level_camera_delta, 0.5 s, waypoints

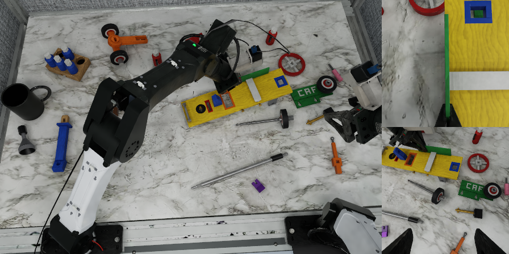R 323 578 276, -36 75 56, 84 1 53, 70. L 127 735 447, 58 79 18, 29 0 -96, 4. Camera 790, -1 93 38, 100 1 0

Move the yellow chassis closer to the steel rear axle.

R500500500500500500501 L499500502500499499516
